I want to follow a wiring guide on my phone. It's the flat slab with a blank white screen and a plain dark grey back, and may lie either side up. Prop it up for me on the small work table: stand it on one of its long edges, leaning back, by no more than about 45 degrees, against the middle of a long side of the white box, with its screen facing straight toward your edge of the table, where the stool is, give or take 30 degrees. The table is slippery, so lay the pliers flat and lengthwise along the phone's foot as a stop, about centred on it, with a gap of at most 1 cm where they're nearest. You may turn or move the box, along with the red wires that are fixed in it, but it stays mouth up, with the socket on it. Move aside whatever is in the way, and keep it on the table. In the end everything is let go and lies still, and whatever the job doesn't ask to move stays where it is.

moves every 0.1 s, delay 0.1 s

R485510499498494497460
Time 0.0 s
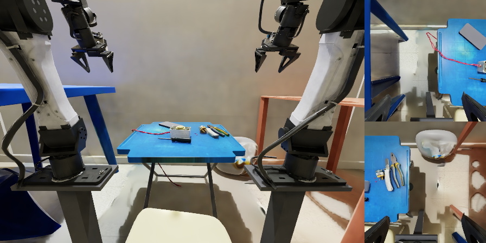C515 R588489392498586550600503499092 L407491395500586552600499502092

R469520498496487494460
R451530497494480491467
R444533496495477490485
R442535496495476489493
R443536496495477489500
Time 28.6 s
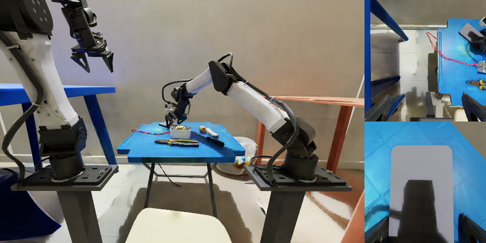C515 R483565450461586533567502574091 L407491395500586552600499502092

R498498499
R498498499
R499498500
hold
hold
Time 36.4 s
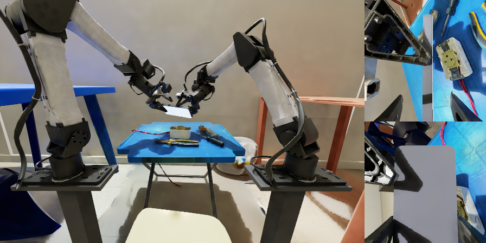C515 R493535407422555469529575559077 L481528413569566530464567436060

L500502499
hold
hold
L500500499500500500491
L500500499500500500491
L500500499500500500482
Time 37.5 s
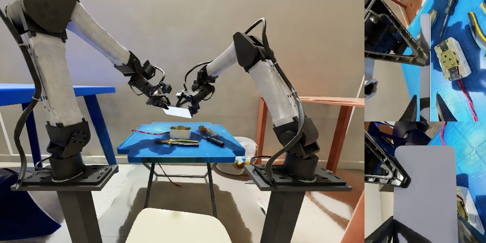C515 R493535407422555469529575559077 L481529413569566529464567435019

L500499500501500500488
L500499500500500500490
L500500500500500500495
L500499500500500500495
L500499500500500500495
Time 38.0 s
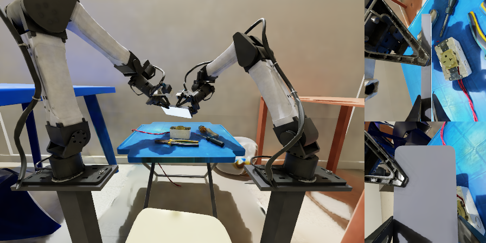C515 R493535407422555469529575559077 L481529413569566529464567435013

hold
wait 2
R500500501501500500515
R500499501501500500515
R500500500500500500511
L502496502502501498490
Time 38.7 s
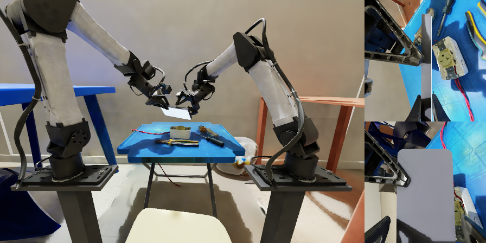C515 R493535408422555470529575560091 L480530412568568529463565434013

R499501498 L503496501502501498490
R499501498 L502496501
R513492504504500502500 L502497500
R526482509508500504500 L502498499
R545470511512502502500 L501498499
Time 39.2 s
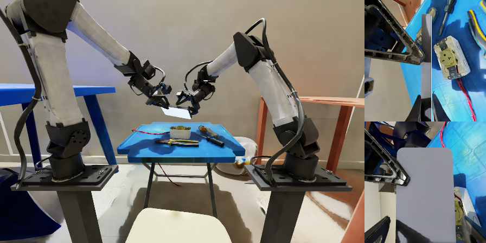C515 R495535409422554470529575560091 L481529413568567530463566435013

R556459511515502501500 L501499499
R561460500514506492500 L500488493496500498490
R562470491511509482500 L499477487493498498490
R553483485506510479500 L501478486482494500490
R544495483501510479500 L505474492477491500490
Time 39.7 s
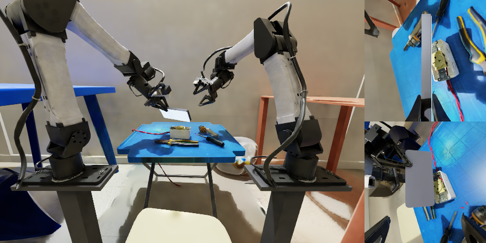C515 R517520412423562485540565565091 L479532408566572522462557427013

R529507489498507484500 L509482496473488501490
R518511491496505489500 L509499496468487504490
R510510493497503493500 L508510494465486507490
R508507492497502495500 L509511496465486508490
R507505493497502496500 L510518499467486509490
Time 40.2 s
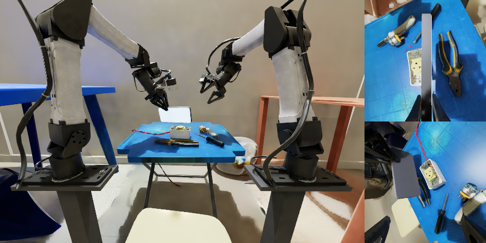C515 R525519410430571491551559563091 L479533401557582497471516406013

R506505493498501496500 L511526500468487510490
R505503494498501497500 L509530502476490509490
R503501496 L508529505483494506490
R502500498 L506513505492496503490
L504501504496498500490
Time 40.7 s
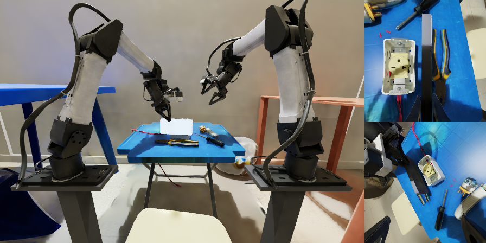C515 R527520408432573490554558561091 L481547399547584473485478404013

L504494503
L504493503
L503494502
L503494502
L502496502
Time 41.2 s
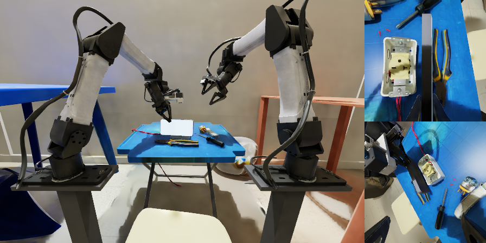C515 R527520408432573490554558561091 L481547399547584472486476404013

L501499501
hold
hold
hold
hold
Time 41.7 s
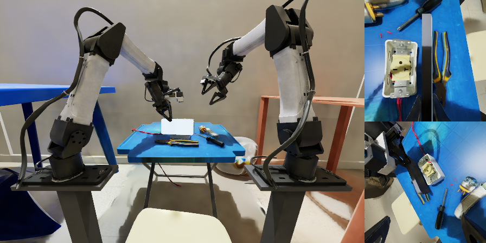C515 R527520408432573490554558561091 L482547399548583472486476404013

hold
L503507500498500501490
L505514500496500503490
L507520499495500504490
L508521497494501504490
L506513498496500503490
L503505499
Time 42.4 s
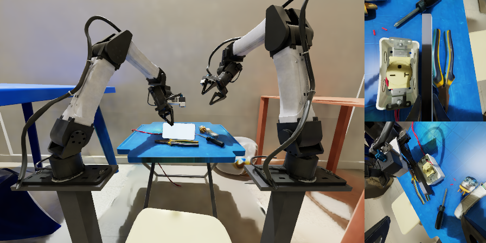C515 R527520408432573490554558561091 L484553399545583467486469406013

hold
hold
hold
hold
hold
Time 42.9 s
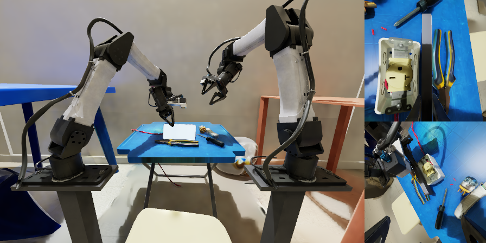C515 R527520408432573490554558561091 L484553399545582466487468406013

hold
hold
L499501500501501501514
L499501500501501501507
hold
L499502500
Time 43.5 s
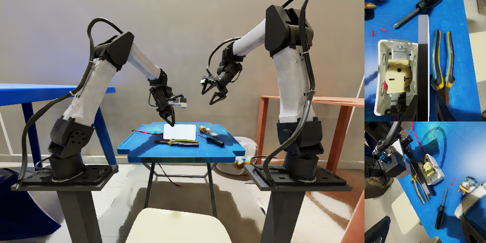C515 R527520408432573490554558561091 L485553399545582466487468406021

L498502500
L498502500
L499502500
L498502500501500501511
L499501500501500500511
L498501500500500500506
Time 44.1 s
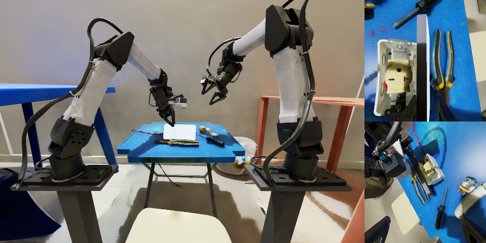C515 R527520408432573490554558561091 L485553399545583466487468406027

L498501498
hold
hold
L499488503505500497500
L500476507510500495500
L501463512514500492500
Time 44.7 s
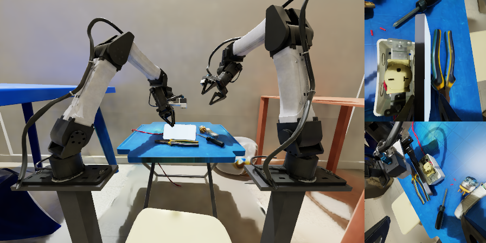C515 R527520408432573490554558561091 L485553399545583467487470406030

L501454514516500491500
L495451516511500493540
L489451519505500495540
L485454522501500497540
L486461524500500497523
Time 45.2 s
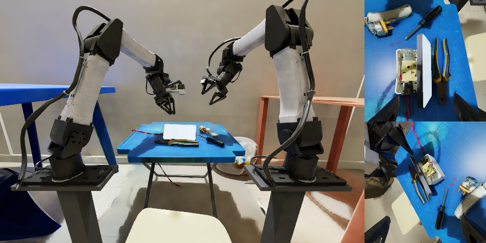C515 R527520408432573490554558561091 L483536403549584476484481403075

L494482518499501497510
L499496512
L502500507
L502499505
L502498505
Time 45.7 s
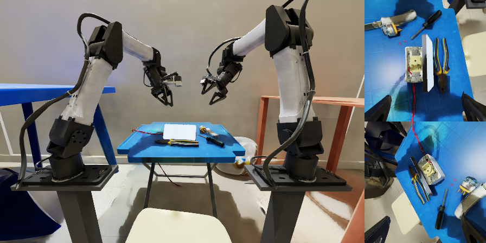C515 R527520408432573490554558561091 L480529407549583475483481403091

L502499505
L501499504
L500499503
hold
hold
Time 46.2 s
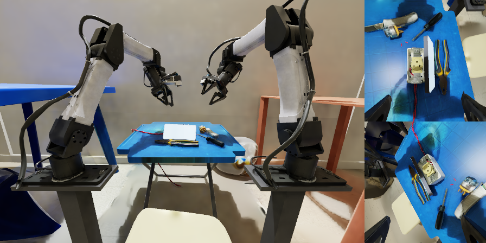C515 R527520408432573490554558561091 L481529408551582475483481403091

hold
hold
hold
hold
hold
